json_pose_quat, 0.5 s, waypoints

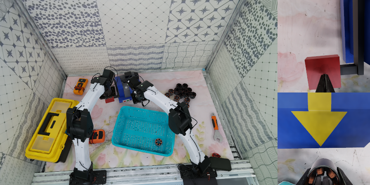R 445 -4 88, 33 4 -94, 22 -98 4, 42. L 466 198 114, 29 5 -96, 13 -99 -1, 2. Camera -108 22 995, 56 -2 -83, -6 -100 -1
{"right": {"position": [0.445, -0.004, 0.088], "rotation": [0.000, 0.979, 0.111, 0.170], "gripper": 0.042}, "left": {"position": [0.466, 0.198, 0.114], "rotation": [0.015, -0.987, -0.064, -0.148], "gripper": 0.002}}

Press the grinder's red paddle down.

{"right": {"position": [0.448, -0.001, 0.090], "rotation": [-0.004, 0.978, 0.111, 0.176], "gripper": 0.031}, "left": {"position": [0.467, 0.198, 0.113]}}
